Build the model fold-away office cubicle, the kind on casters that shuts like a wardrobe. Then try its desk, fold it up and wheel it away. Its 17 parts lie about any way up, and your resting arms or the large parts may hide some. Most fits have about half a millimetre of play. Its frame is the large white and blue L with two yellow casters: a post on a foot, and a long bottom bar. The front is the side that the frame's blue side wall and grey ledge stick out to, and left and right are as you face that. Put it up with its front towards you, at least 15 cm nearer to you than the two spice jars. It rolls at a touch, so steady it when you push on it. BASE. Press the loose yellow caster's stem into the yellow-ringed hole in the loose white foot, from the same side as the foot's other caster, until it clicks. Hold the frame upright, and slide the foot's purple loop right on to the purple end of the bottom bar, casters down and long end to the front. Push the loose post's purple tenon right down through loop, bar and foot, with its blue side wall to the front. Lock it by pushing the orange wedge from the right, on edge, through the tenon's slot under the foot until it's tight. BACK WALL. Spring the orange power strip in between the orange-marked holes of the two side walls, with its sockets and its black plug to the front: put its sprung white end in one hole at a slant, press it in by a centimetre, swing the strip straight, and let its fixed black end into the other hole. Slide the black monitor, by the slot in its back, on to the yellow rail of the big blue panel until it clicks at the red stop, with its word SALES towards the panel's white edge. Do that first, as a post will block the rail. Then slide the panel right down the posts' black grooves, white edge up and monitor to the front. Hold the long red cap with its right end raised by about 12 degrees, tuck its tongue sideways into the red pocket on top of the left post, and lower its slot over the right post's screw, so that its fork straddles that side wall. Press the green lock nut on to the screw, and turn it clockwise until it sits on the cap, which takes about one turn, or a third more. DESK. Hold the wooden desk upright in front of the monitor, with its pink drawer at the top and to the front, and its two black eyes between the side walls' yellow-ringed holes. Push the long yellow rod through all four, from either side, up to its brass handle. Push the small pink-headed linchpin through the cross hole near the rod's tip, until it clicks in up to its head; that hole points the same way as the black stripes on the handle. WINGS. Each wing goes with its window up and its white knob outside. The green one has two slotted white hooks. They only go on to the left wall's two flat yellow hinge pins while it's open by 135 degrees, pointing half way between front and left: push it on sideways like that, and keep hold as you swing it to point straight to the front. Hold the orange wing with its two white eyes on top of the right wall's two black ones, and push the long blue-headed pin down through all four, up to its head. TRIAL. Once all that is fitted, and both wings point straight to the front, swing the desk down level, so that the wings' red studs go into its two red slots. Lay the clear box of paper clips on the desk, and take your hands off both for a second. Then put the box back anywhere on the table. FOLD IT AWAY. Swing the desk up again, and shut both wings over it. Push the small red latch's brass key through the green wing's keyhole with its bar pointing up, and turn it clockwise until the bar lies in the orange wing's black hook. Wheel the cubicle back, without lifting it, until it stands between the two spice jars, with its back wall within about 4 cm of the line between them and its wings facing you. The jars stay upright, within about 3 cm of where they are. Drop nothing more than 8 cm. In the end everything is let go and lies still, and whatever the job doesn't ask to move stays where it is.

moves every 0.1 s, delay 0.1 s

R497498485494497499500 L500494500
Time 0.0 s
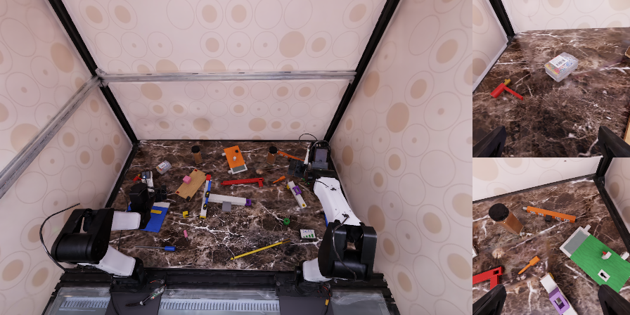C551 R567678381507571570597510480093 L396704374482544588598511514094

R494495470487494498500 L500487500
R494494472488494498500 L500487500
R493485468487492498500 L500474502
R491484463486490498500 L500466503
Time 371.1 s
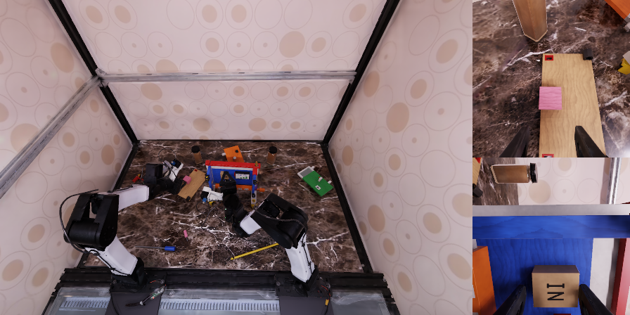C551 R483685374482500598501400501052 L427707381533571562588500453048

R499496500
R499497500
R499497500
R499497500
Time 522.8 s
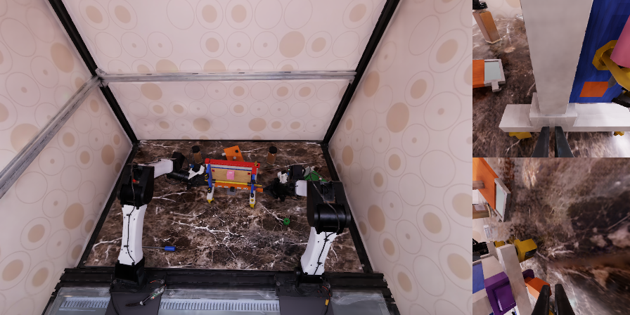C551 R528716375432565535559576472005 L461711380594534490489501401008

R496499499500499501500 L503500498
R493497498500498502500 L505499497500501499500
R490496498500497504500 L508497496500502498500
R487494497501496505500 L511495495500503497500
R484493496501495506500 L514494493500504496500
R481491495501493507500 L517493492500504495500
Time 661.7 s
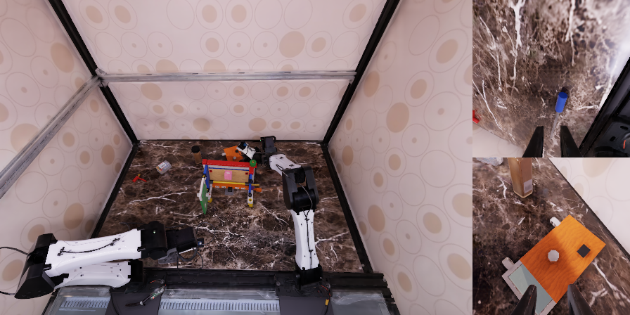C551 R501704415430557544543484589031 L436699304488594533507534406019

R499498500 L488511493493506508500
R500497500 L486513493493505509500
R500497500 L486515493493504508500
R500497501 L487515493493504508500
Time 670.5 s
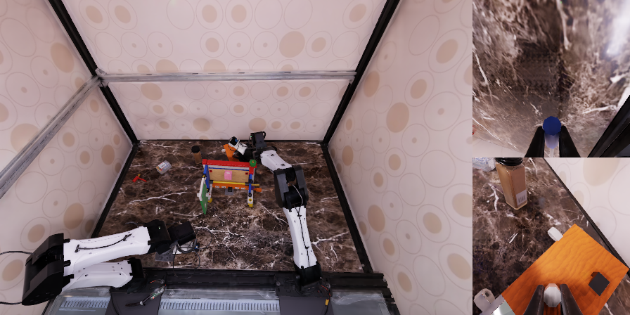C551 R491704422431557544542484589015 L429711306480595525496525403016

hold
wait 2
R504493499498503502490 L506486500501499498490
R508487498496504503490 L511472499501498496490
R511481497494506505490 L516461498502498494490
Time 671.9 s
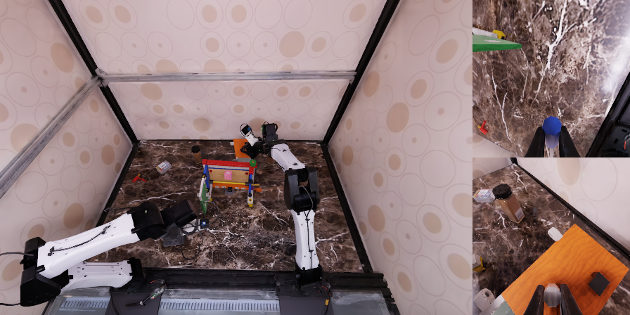C551 R504685417432557545562513577015 L448682316508594534519532407016

R529443471479517515490 L544457529507491473490
R529443468480517515490 L546454530507491472490
R528442466480517515490 L547452532508491471490
R527444464481517515490 L549450533508492470490
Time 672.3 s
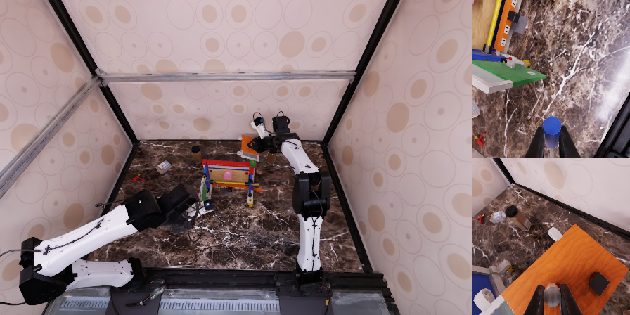C551 R512671411432557546571535561015 L460669323526588540535530411016

R525447462481517515490 L549448534509492469490
R524450460480517515490 L549447534509493469490
R523451458480517515490 L549445534509493469490
R522453456480517515490 L547446533509494470490
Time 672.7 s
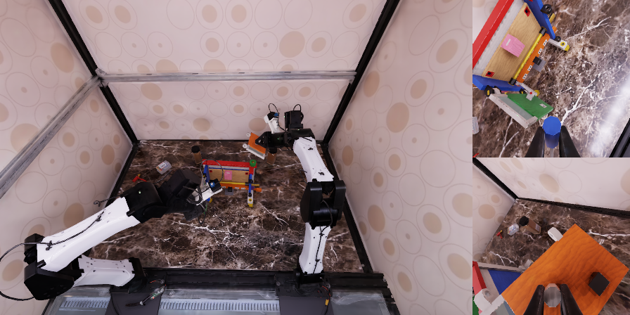C551 R520657402432556547573554541015 L472657332543577548549525416016

R522454454480517515490 L545446532509495471490
R519459455482515514490 L541448530509496472490
R516464457483514513490 L539448529509496473490
R513471461485512512490 L535451526509497475490
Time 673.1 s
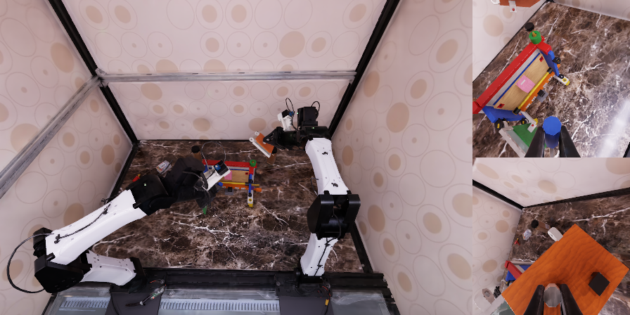C551 R526646391432555549570569520015 L483646339555564554558518420016

R511474462485511511490 L535450526509497475490
R510475463486511511490 L535449527510497475490
R510474462487511511490 L536447528510497474490
R507478470491509508490 L527456522509498479490
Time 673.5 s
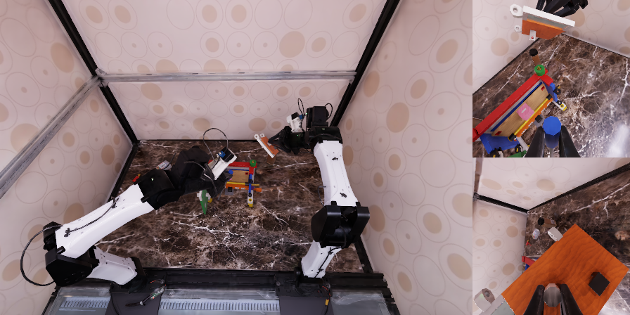C551 R529640383432555548564577502015 L493637345563552558562511423016

R507478468491509508490 L527455522509499479490
R507478466489510509490 L529453523510499478490
R509478463488510510490 L532451525510499477490
R509475457487512512490 L533460527509499480490
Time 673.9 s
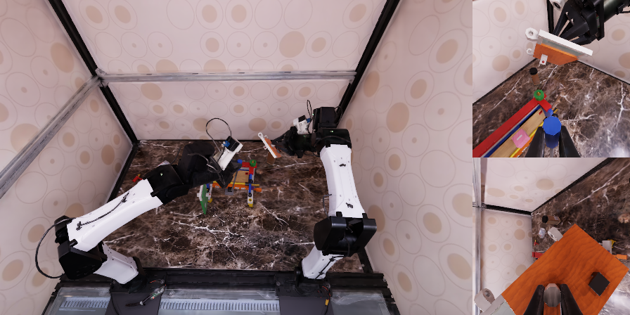C551 R532635376432555549558581489015 L501630351568540561565505424016

R508473452486513513490 L532469528508499483490
R505478458488511511490 L525474523507500487490
R504480457487511511490 L517482518507500489490
R504482455485512512490 L510487512507500490490
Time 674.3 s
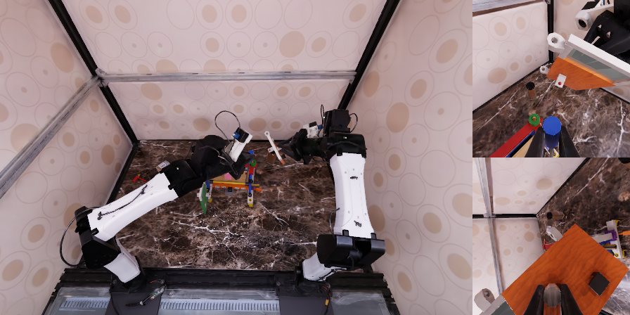C551 R534628365432553551547584475015 L509630357570535562566502425016

R504487462487510511490 L507485509507500491490
R502486458486511512490 L505487507506500492490
R501485454485512513490 L504487506505500493490
R500488461487510511490 L503488505505500494490
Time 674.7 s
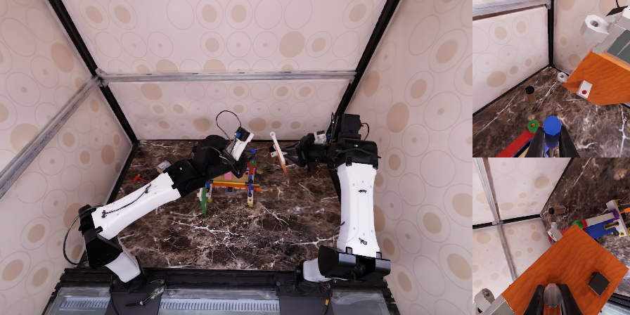C551 R535624355432553552534584459015 L509628358571532563566501425016

R499488457487511512490 L503490505504500494490
R498490454485512513490 L503490505504500494490
R498493461487510511490 L503490504504500495490
R496495458486511512490 L502489503504500495490
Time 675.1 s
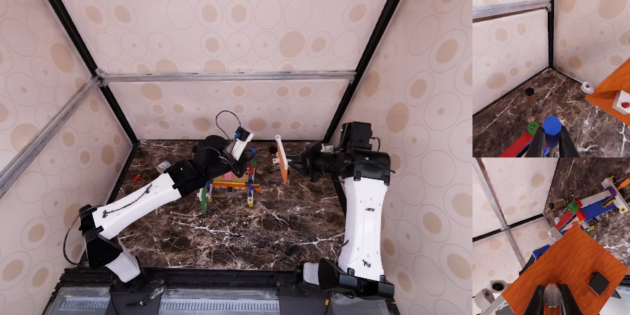C551 R536621344433551553521582447015 L510628359572530563566501425016

R493498455484512514490 L502491502503500496490
R495501464487510511490 L501494501
R491512471489510510490 L500496500
R488526478489509509490
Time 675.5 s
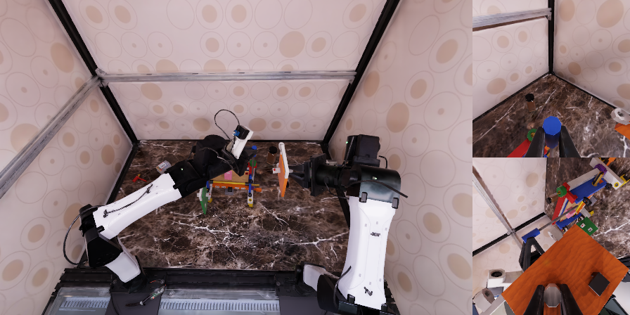C551 R534621334433550554507577436015 L511626360573525564566500425016

R489531484490509508490
R490529496496508504490
R493529507500507502490
R492534514502506501490
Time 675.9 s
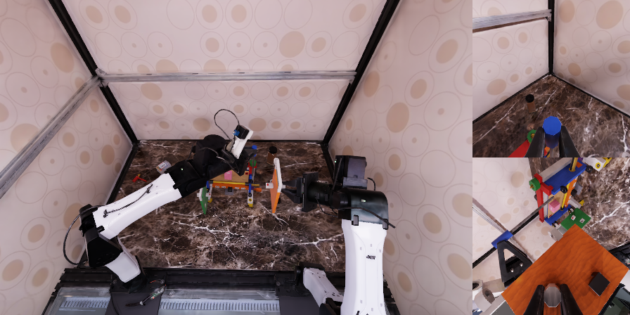C551 R529634328430552550499568427015 L511626360573525564566500425016

R497522514503506500490
R496520516505505499490
R495520517507505499490
R492530516507504499490
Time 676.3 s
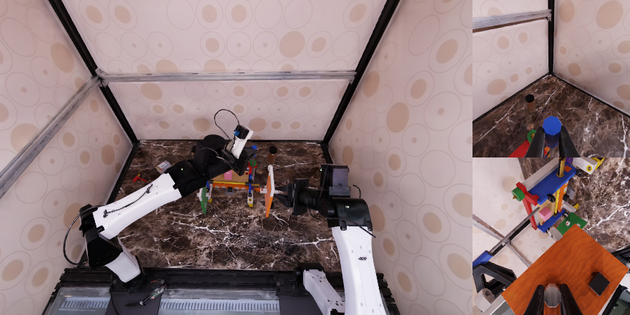C551 R526646332430552549497566425015 L511626360573525564566500425016

R496521513506505499490
R496518516508505499490
R495519517509505499490
R492528517508504499490
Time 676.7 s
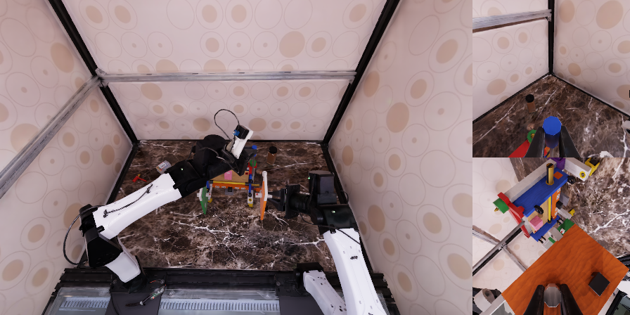C551 R522657334431553549497566425015 L511626360573525564566500425016

R495518515507504499490
R495515517508504499490
R494517518509504500490
R492525516507504500490
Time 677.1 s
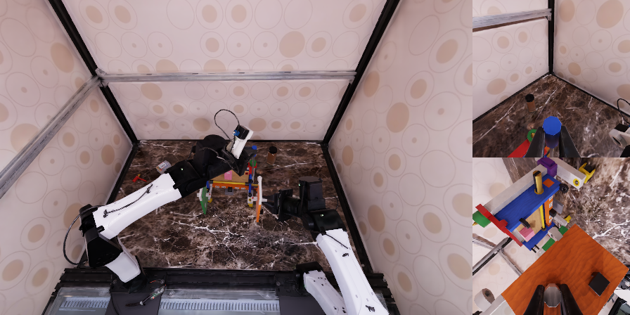C551 R519668336431553550497567425015 L510626360573526564566500425016

R492530515506504500490
R492524517508504500490
R493519518509505500490
R496509517509505500490
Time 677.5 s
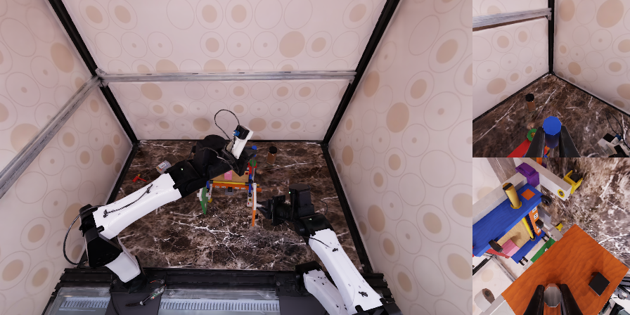C551 R516682337431554548498565424015 L510626360573526564566500425016

R497504516509504501490
R498502516509504501490
R497504513508503500490
R497503511507503500490
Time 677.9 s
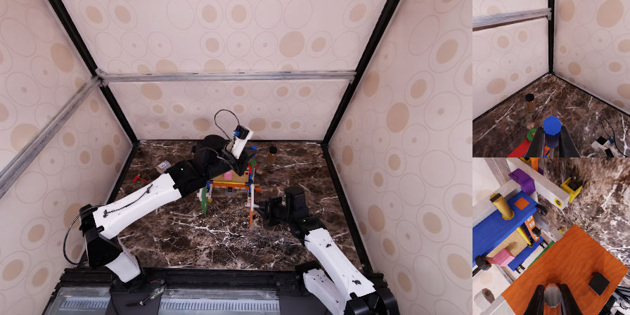C551 R514687340432553550497566425015 L510626360573526564566500425016

R498499511507503500490
R500496513506504500490
R501496514506503500490
R502496514505503500490
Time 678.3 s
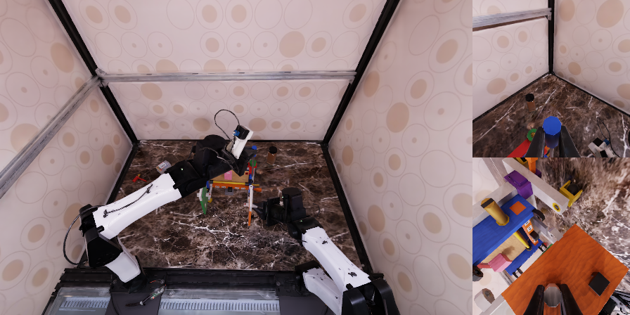C551 R514689341432553551497567426015 L510626360573526564566500425016

R502495515506503500490
R502493512506503500490
R502491510506502500490
R502490508506502500490
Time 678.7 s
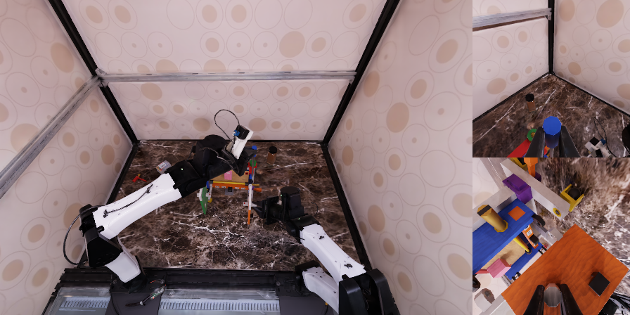C551 R513690343432553551496567426015 L510626360573526564566500425016

R502491508506502500490
R502490508506502500490
R503491507505502500490
R503492506504502500490
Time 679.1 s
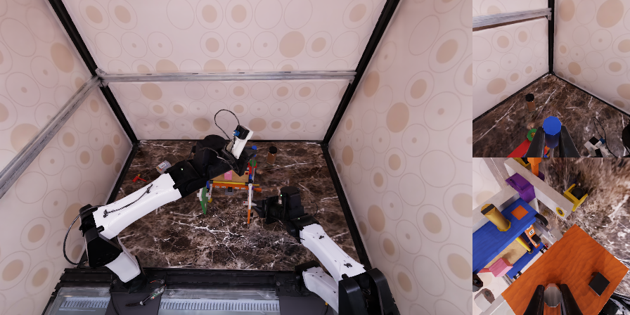C551 R513689344431551552496568427015 L510626360573526564566500425016

R503494505504502500490
R502494504503502500490
R501495503
R501498501
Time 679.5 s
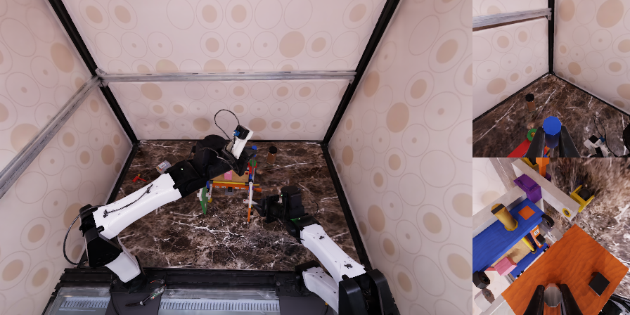C551 R513688345432550554495570429015 L510626360573526564566500425016

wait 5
R500499502
R500498504
R500498507500500499490
R500498509
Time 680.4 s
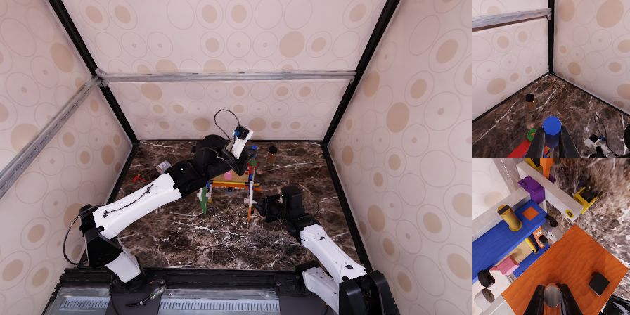C551 R514688345433550555495570429015 L510626360573526564566500425016

R499497511
R500497511
R499496509
R499496506
